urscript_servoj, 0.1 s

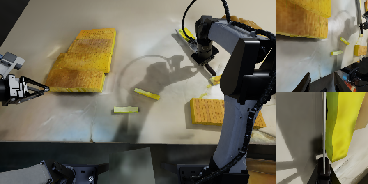R joints -2 140 116 -58 24 -28, 497 -341 18, 10 -41 -90, 39 -82 42, 16. L joints 38 87 71 -78 42 32, 260 311 177, 38 -56 -74, 1 -79 61, 42. Camera 64 -7 557, 45 1 -89, 0 -100 -1
servoj([-0.0431, 2.4416, 2.0238, -1.0159, 0.4233, -0.4959]) # right
rq_move(211) # right
servoj([0.6717, 1.5113, 1.2382, -1.3691, 0.7383, 0.5535]) # left
rq_move(141) # left

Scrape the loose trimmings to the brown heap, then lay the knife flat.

servoj([-0.1050, 2.4892, 2.1235, -0.9681, 0.4397, -0.5821]) # right
rq_move(255) # right
rq_move(140) # left
